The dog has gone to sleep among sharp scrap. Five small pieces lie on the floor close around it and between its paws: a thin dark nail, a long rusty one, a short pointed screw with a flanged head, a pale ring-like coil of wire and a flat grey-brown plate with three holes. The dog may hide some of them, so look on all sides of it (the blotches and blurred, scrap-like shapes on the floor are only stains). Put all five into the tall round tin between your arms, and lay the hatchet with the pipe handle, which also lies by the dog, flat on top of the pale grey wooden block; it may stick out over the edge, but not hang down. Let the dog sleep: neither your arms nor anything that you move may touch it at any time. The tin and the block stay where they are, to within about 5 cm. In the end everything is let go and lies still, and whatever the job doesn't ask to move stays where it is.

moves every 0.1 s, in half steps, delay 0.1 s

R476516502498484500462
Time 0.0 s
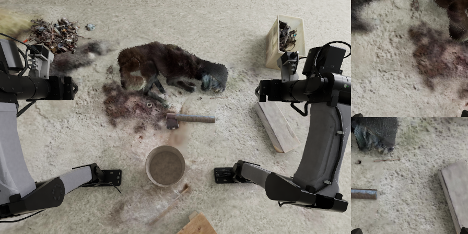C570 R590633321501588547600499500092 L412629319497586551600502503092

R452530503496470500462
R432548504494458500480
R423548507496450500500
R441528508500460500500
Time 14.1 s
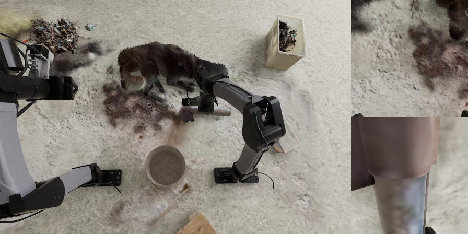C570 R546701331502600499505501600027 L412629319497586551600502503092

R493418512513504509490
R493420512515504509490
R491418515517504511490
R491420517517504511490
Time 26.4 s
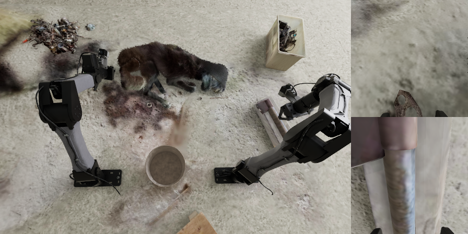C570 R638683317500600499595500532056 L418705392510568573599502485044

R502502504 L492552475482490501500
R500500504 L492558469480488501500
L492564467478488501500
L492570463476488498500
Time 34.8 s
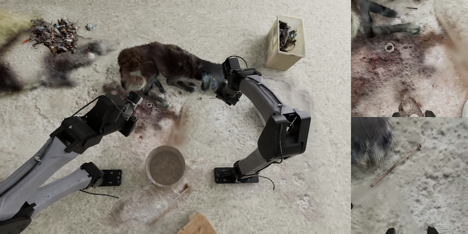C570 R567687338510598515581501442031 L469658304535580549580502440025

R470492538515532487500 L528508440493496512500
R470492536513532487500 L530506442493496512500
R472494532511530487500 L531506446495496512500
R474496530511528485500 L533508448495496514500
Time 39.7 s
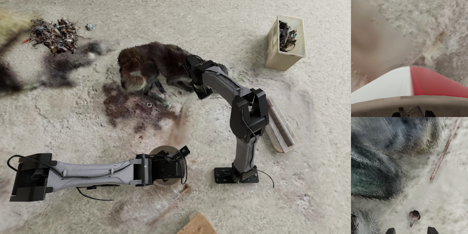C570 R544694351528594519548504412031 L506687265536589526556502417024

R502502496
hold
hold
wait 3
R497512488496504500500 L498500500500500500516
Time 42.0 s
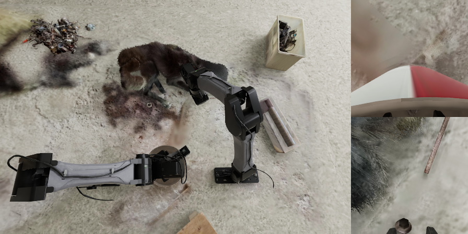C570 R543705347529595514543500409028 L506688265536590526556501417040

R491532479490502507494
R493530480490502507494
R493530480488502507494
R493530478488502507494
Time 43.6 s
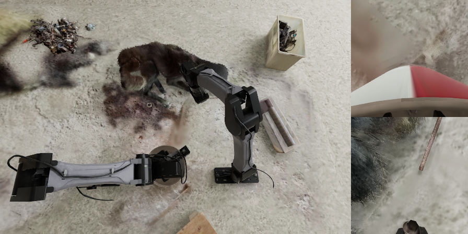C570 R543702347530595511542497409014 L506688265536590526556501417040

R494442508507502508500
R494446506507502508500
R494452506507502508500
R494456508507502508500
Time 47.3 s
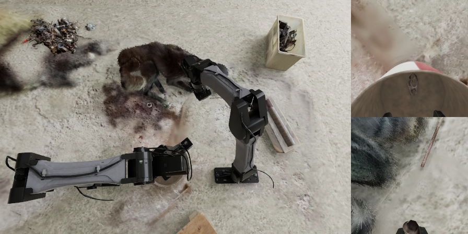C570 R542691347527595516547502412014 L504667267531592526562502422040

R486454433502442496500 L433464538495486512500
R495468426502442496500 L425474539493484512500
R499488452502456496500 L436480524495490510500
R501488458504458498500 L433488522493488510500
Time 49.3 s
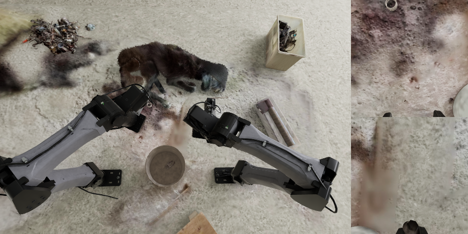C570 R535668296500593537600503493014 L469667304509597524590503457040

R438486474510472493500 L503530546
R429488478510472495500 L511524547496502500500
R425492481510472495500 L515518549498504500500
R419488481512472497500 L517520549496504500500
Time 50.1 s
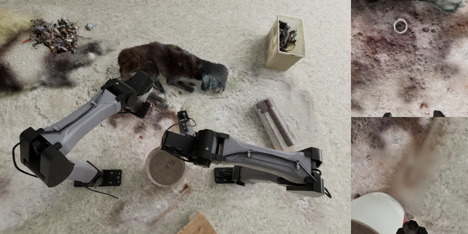C570 R515664282488592538596501527014 L471676319505598519590503456040

R420500491514472505500 L516520529496506500500
R413502483514468507500 L516522533494506502500
R411502482514468507500 L518522535494504502500
R417516475512464507500 L516530537492504503500
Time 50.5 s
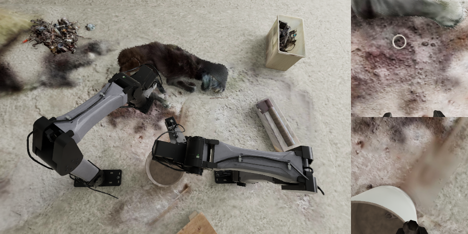C570 R507664277483591538591500541014 L474679325505598517589503455040

R428528471512464507500 L514536535488504505500
R424542461509456509500 L510538535488502503500
R425560453507450508500 L502542528488500503500
R436558466506460506500 L497532510490500503500
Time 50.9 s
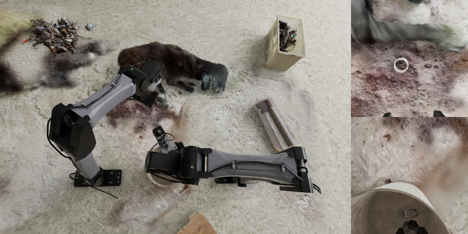C570 R499666271474590536582500557014 L477684333504599515589503454040

R434564470505458510500 L497528510492500503500
R432568474507456512500 L497528510492500501500
R439566476505460512500 L498526508492498501500
R445558483505464512500 L496528502492498501500
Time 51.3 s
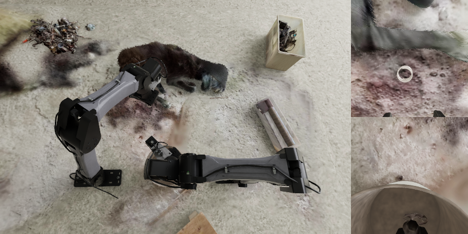C570 R495675267467589533570499572014 L476688336503599512589503454040

R449552489505470514500 L498524498492498501500
R456552493505474512500 L500522496494498502500
R460548496503476510500 L498522496494498502500
R460538497503480510500 L498520496494498502500
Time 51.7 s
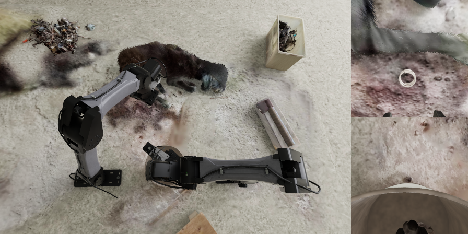C570 R493682266462587530560499580014 L476690337502599511589503455040

R464536498501484510500 L496520494494498502500
R470536500501486508500 L496524494494496502500
R476536500502488506500 L496524494494496502500
R478536503504488506500 L495526492492496501500
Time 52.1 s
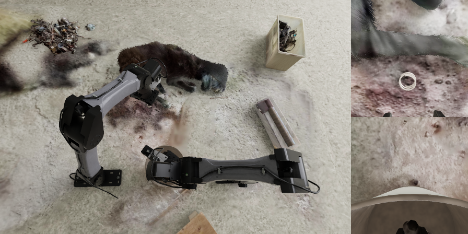C570 R491685265458586528554499584014 L476691338502599511589503455040

R480536505504490506500 L493528492492496501500
R480530505502492506500 L493526490492496501500
R478524505502494506500 L495522488492496501500
R478518505500496506500 L495522484490498503500
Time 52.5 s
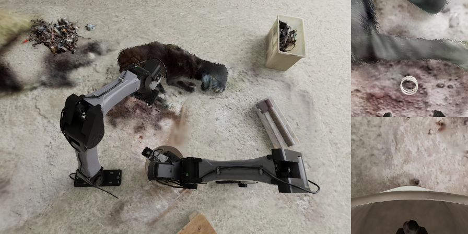C570 R491687265457586527551498586014 L476692339503599511590503456040

R480520507500498506500 L495522484490498503500
R482520505 L495522484490498503500
R482520507 L495518484492498501500
R482522507 L495516484492498501500
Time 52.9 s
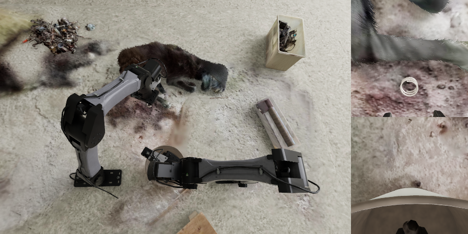C570 R491687264456586527551499586014 L476693339502599511590503456040

R484522507 L495516484492498501500
R484522505 L495516484492498501500
R484522505 L495516484492498501500
R484520507 L495516484492498501500
R484520507 L493516484492498501500
R484520507 L493514486492498503500
R484520505 L493512488494498504500
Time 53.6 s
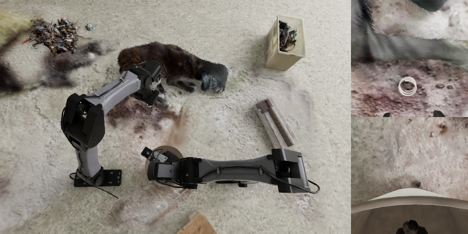C570 R491687264456586527551499586014 L476693338503599510590502456040

R484520507 L495510492
R484520507 L494508494
R484520507 L494508494
R484520507 L496508494
R484520507 L494508494
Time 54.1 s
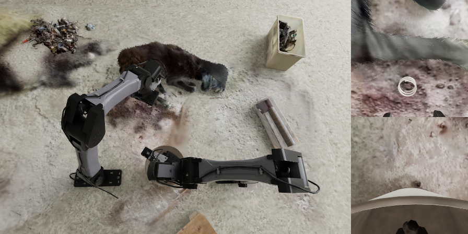C570 R491687265456586527551499586014 L476694338503600509590502456040

R484516505 L496508494
R484508503 L496508494
R486498501500498506500 L494508494
R488496499 L494508494
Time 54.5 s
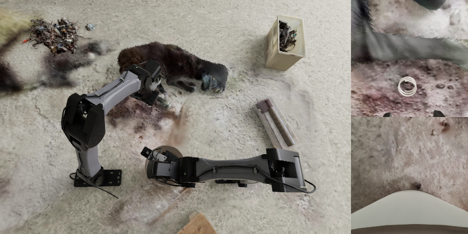C570 R490690265456586527550499586014 L476694338503600509590502456040

R492498499 L496508494
R492498501 L494508494
R492498499 L494508494
R492498501500500504516 L490520493
R492498501500500504516 L486532493498496502500
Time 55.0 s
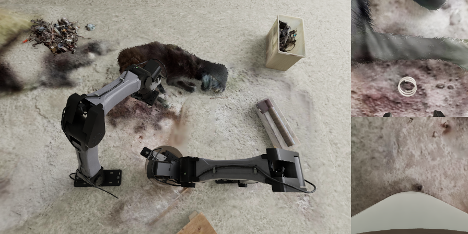C570 R490690265456586526550499587017 L476694338503600509590502456040

R492498501500500504510 L485542491498494502500
R494498502 L486544495
R494500500 L492540501
R496500500 L496540504502494502500
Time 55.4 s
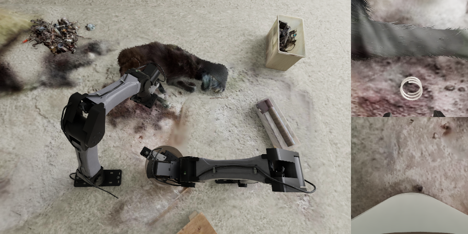C570 R489689265455585526550500587029 L474699336501600508590502456040

L496540502
L496540500
L492538494498496504500
L491536489496498506500
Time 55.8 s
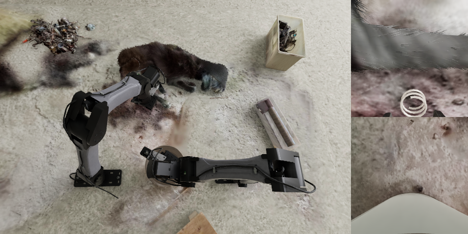C570 R489690265455585526550500587029 L474704337502600508590502457040

L489532485494498506500
L489528485494498506500
L487528485494498508500
L487532481494498508500
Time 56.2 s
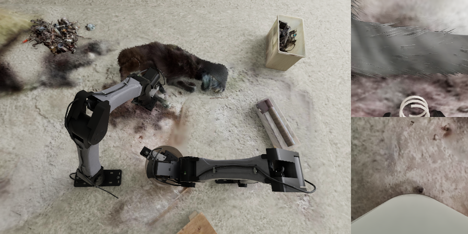C570 R489689265454585526550500587029 L473706336501600507590502457040

L487532481492498507495
L485534481492498507495
L485532481494498508492
L483532483493498510492
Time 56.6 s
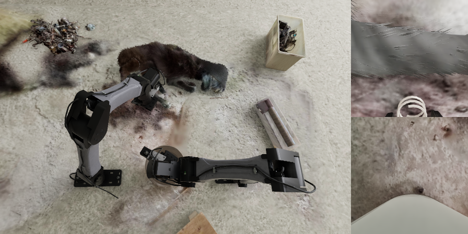C570 R489689265454585526550500587029 L474706336502600506590501457035

L483532481493498510492
L483534481491498509492
L483534481491498509492
L481534481491498509492
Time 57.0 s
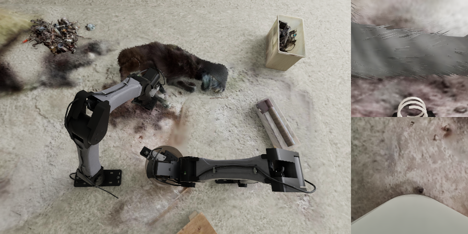C570 R489689265454585526550500587029 L474706336503600507590500457024

L489514489496498508492
L494496500502498504495
L494476502502498504495
L496462504504498504506
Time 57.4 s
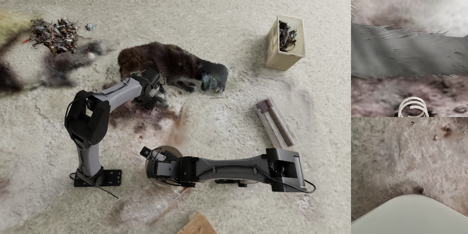C570 R489689265454585526550500587029 L474706336503600507590500457021

L498450506
L498444506
L496442502
L492444498
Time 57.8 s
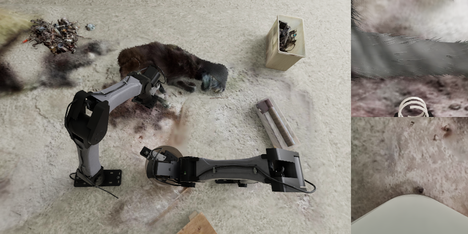C570 R489689265454585526550500587029 L475704337503600507590500457021

L492446496
L492444498
L492442498
L492440499506498502500
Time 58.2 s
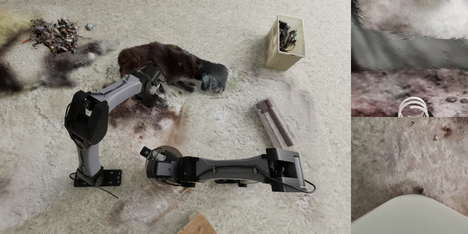C570 R489689265454585526550500587029 L475702337502600506590500457021

L492442499506498502500
L494444500506498500500
L494448500508498501500
L494452500506498500500
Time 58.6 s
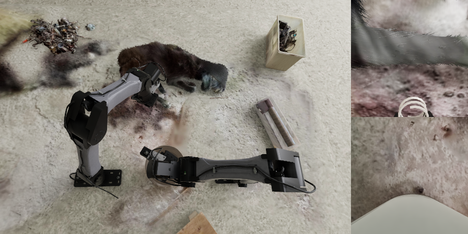C570 R489689265454585526550500587029 L475700337502600506590500457021

L492456499506498502500
L492458499506498502500
L492458501506498502500
L494458502508498502500
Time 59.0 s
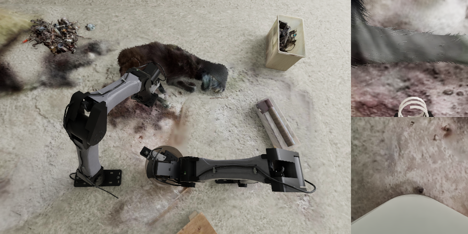C570 R489689265454585526550500587029 L475699337502600506590500457021

L494458502508498502500
L494458502508498502500
L494458502506498500500
L494458502506498500500
L496462502506498500500
L496468502506498502500
L494472502
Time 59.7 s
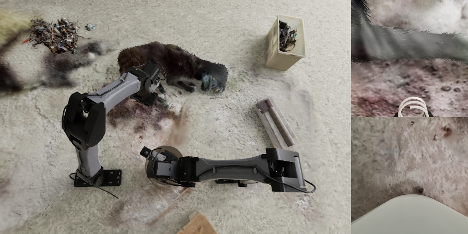C570 R489689265454585526550500587029 L475697337503600506590500457021

L494472502
L494472502
L496472502
L496472502
L496472502
L496472502
L496472502
L496474502
L496482502
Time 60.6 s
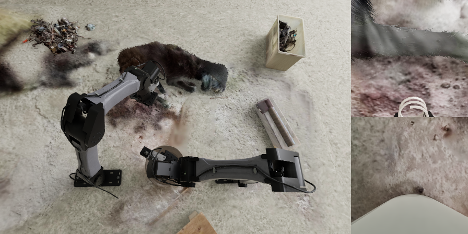C570 R489689265454585526550500587029 L474695337502600508591501458021

L496494500
hold
hold
hold
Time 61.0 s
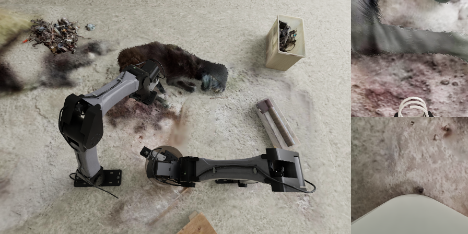C570 R489689265454585526550500587029 L474694337502600509591502458021

hold
hold
R508472501500498494500
R516442501501496490500
R516432501501494490500
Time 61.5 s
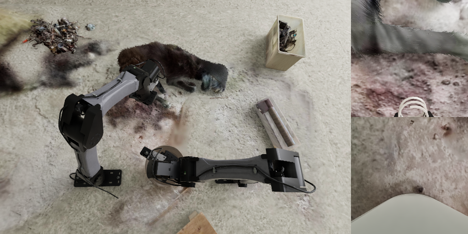C570 R489689265456586526550499587029 L474694337502600509591502458021

R520410503501492492500
R536400506499492492500
R536414508499492492500
R543412513499492492495
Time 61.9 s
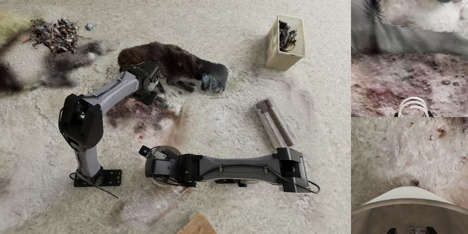C570 R491680265458588524547498588029 L474694337502600509591502458021

R549416515501490488495
R565412520499492488495
R575410525499492490500
R565434516499494492500
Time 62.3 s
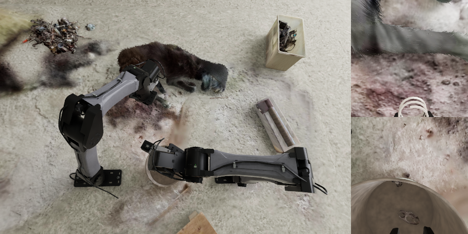C570 R496670268461589523545497589023 L474694337502600509591502458021

R573454519499494488500 L504484494500504500500
R581470521497494486500 L507466486502510498500
R581472525497496486500 L509458485504510498500
R586476527499494488500 L508448470508510497500
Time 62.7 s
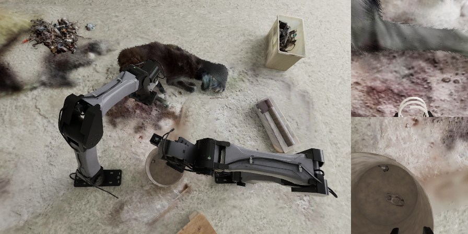C570 R506665273466592522545495589023 L473693336501600508591502458021

R590486528497492488500 L505444456510510495500
R589494526497492488500 L497454450510510497500
R590504528495492486500 L486462437510506497500
R587510525495490486500 L482468431512504497500
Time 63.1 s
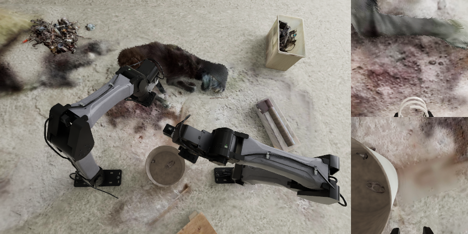C570 R517663279470593522546494589023 L474683331505599514589502455021

R581512525495490488500 L484470435512502495500
R573512523495486490500 L488468435514502493500
R565512522497484490500 L486472435512502495500
R563512524497484490500 L483478427508502497500
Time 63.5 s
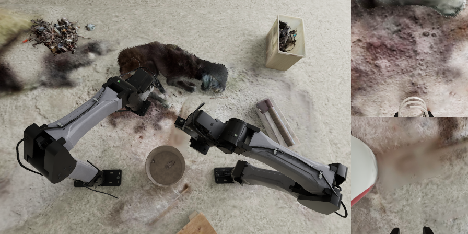C570 R528666287475595521546493589023 L470677319507598519589503454021

R549508511497484492500 L489484447506500496500
R545510519495484492500 L494486441506500498500
R544516529495482492500 L496488430506502498500
R548524541495484492500 L497488414506504500500
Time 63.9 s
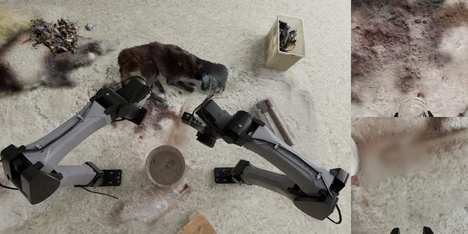C570 R535668293478596520543492590023 L469671310510596524588503453021

R543524551495480490500 L509482414508508499500
R532516558498478494500 L521482421508508499500
R524506566504478496500 L527490428508508499500
R516498569506476498500 L536494436508508499500
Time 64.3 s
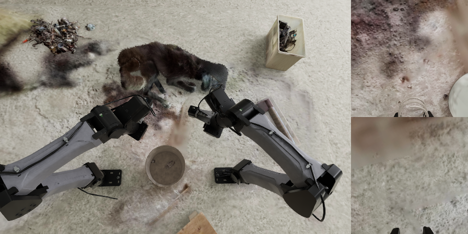C570 R543673301485598514540493591023 L473666296515594529584503446021

R511494573508476501500 L544492445508508499500
R511494577508476501500 L553490451508510497500
R504490558508480502500 L542490471508506497500
R504490558508480501500 L554488475508508493500
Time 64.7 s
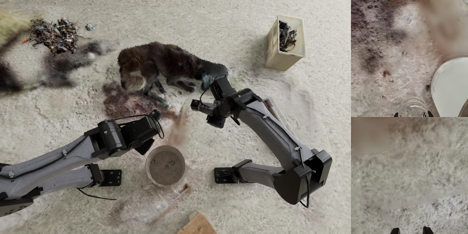C570 R548677311487598513533492594023 L480664285519593530579503439021

R504492560508480499500 L566490476511510491500
R509496573506482496500 L582494467511514489500
R508494561506484496500 L576496477511512489500
R512496565506482494500 L580504475511512487500
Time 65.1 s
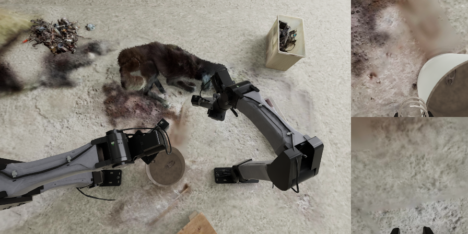C570 R549680319489599511526492596023 L487664278522593531574505433021

R516498571506480492500 L584512471511514485500
R519502577507482490500 L586520465509516485500
R521508583507480490500 L580528469509516485500
R523510586507478488500 L572538472509514485500
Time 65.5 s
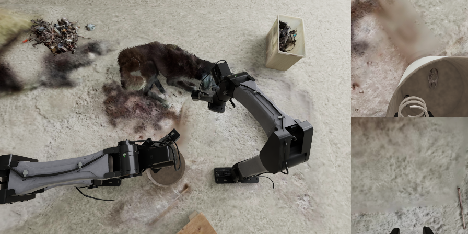C570 R551683329491599510518492598023 L496665272528591531567504426021

R519504573507480490500 L557538482509510489500
R522510571507482490500 L553556483509512487500
R522512567505482488500 L551566485509512485500
R520506557505486490500 L543560489507510486500
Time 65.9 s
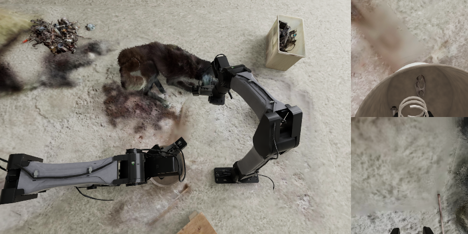C570 R553687339493599509509491599023 L502671268534589531563504422021

R519506545505488490500 L541552493507510486500
R518502533504490492500 L540546497507510484500
R518502531504490492500 L534550496507510488500
R516504529504492494500 L530548496507510490500
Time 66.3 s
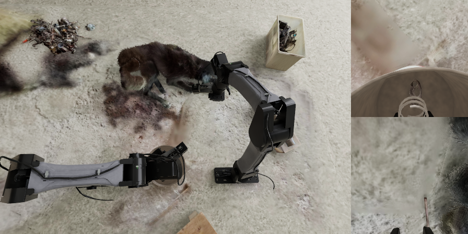C570 R554690344495599509504491600023 L504679266537587531561502420021

R516500527504494494500 L530538498507510490500
R513500523504496494500 L524534500507510490500
R513502521504496494500 L520530499506510492500
R513504519504496494500 L518530499504508494500
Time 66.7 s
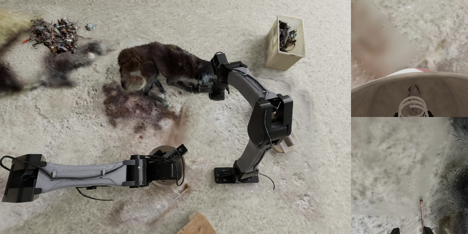C570 R555693346496600509501491600023 L505683266540586531559501419021

R513506517502496494500 L516530499504508494500
R513510513500496494500 L516532499504508496500
R515510511500498494500 L512532499504508496500
R513504509 L514524499504508496500
